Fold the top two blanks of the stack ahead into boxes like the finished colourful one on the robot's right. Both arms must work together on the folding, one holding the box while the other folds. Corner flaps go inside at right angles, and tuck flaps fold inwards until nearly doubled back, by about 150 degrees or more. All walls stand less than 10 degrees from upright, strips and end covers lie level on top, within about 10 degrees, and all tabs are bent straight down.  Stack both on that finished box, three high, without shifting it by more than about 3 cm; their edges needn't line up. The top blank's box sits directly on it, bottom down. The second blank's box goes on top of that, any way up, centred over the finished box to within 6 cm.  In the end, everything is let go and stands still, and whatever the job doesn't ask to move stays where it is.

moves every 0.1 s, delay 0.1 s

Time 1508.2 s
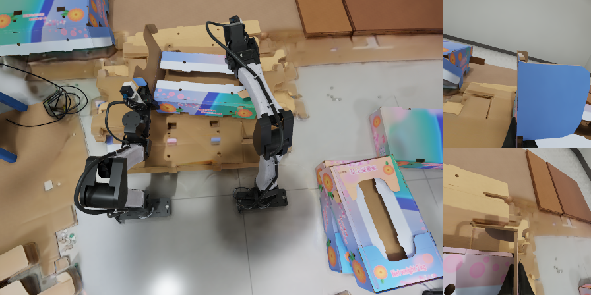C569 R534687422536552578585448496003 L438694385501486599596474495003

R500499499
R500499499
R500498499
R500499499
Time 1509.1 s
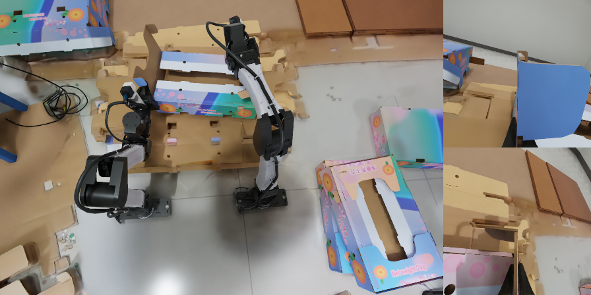C569 R534687422535552578585448496003 L438694385501486599596474495003

R501505500500500502498 L501503500500500501497
R502507500 L500504500
R502507500 L500504500
R502507501 L501504500
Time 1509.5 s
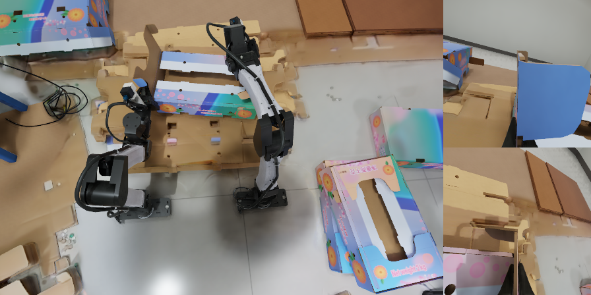C569 R534688422535551578586449495003 L438694385502485599596474494003

R502507501 L501504500
R503508501 L500504500
R503507501 L500504501499500502497
R502506501 L500504501
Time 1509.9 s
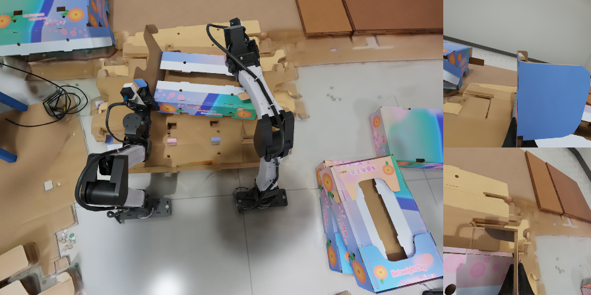C569 R534689422535551578586449495003 L438694385502484599596474494003

R502506501 L500504501
R502505501 L501504500
R501505501 L501504500
R500505501 L500504500
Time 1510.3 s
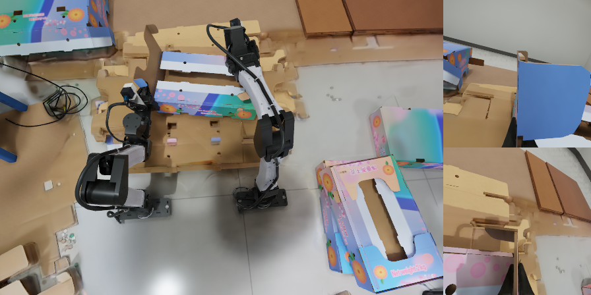C569 R534689422535551578586449495003 L438694385502484599596474494003

R500505501 L500504500
R499504501 L500504500
R500504501 L500504500
R500504501 L501503500
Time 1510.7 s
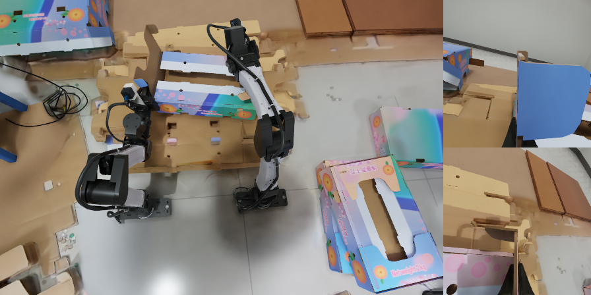C569 R534689422535551578586450495003 L438694385502484599597475494003

R500504501 L501503500
R500503501 L500503500
R500503501 L500503500
R500503501 L500503500
R499503501 L501503500
R499503501 L501502500
R500503501 L500502500
R500503501
R499503501
R500502501
R500502501
R500502501500500500514
R500502501
R500502500
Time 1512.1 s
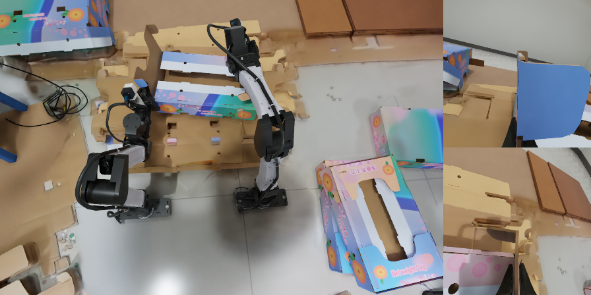C569 R534689422533552579587450496010 L438694385502484599597475494003

R502501500500502500491
R503501500500503500491
R503501500
R502499500
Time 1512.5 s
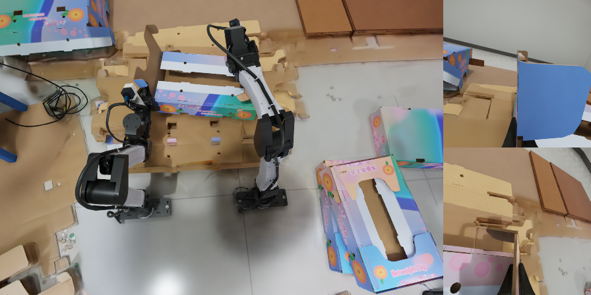C569 R533690422533553579587450498004 L438694385502484599597475494003

R502499500
R502500500
hold
hold
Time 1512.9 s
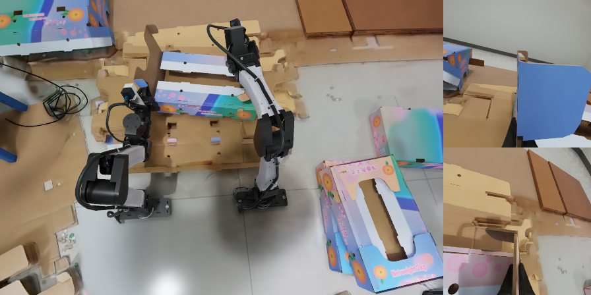C569 R534690422534552578586450496003 L438694385502484599597475494003

hold
hold
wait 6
R499499500501499500506
R500499500501499500506
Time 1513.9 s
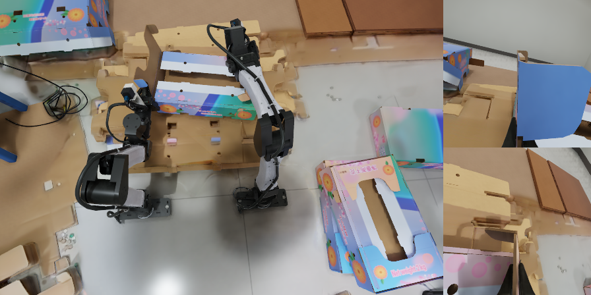C569 R534690422535552578586450495004 L438694385502484599597476494003

hold
hold
hold
hold
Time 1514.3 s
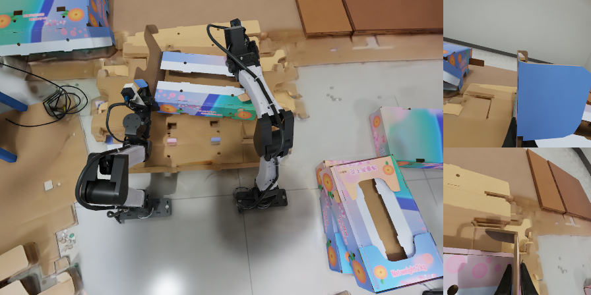C569 R534690422535552578587450495008 L438695385502484599597476494003

R499499499500499500510
R500498499500500500510
R500497499500500500505
R500497499
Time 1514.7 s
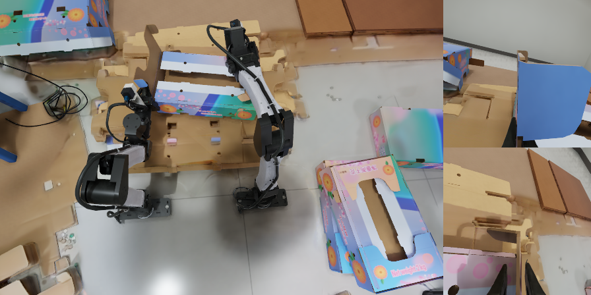C569 R534691422534552578587450496017 L438695385502484599597476494003

R500497499
R501497499
R501497499500500500512
R500497499500500500512
R500496499501500500506
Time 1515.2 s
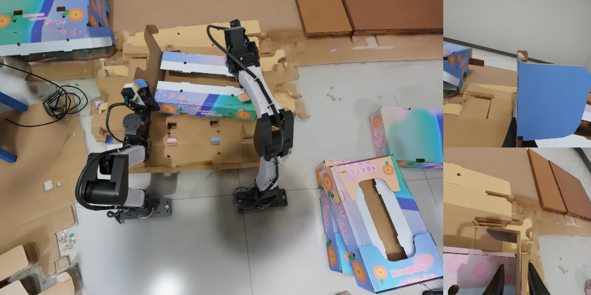C569 R534691422534553578587450496026 L438695385502484599597476494003

R500496500
R500496500
R500496500
R497490492
R493485483
R491480475501501500505
R488477471502501500505
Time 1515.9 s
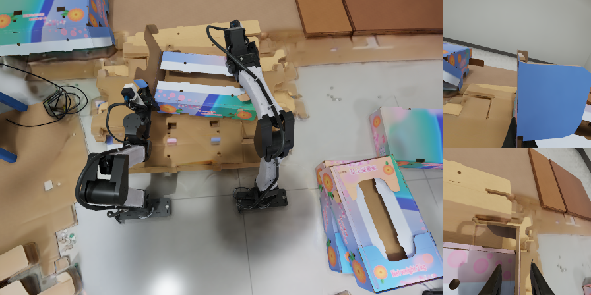C569 R533689420534553577586450497030 L438695385502484599597476494003

R489479472502502501505
R491483472
R496491481
R499495490502503501500
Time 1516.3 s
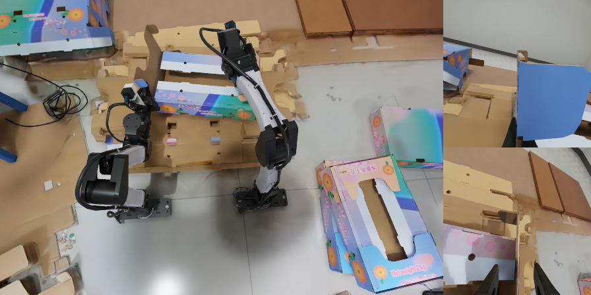C569 R529682411533553578586450498036 L438695385502484599597476494003

R502500495
R502503497
R501503497
R501503497
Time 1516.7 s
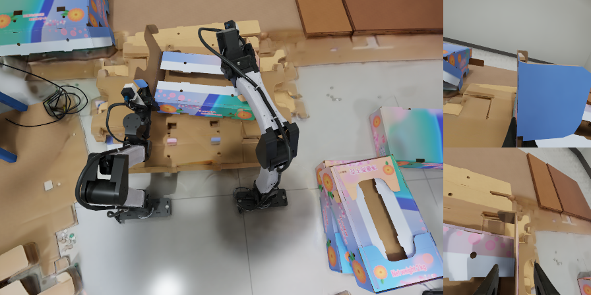C569 R529681410533552579587450496036 L438695385502484599597476494003

R501502497
R500501498
hold
hold
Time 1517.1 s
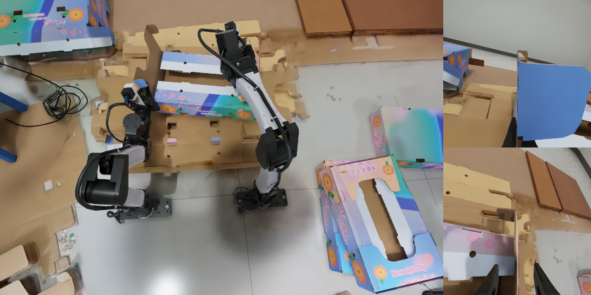C569 R529682410535552578587450495036 L438695385502484599597476494003

hold
hold
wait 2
R497490497500499500500
R493479494500498500500
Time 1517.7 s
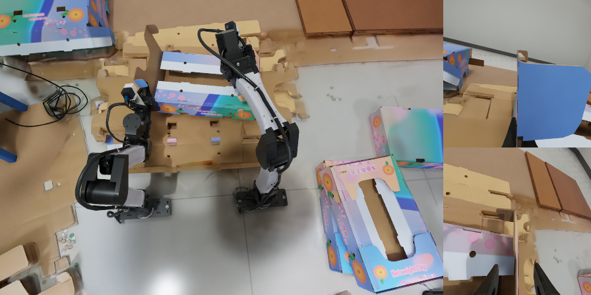C569 R529682409535552578586450495036 L438695385502484599597476494003

R492457488502498501510
R491439484504500502510
R515461486498504503513
R537491493492507503509
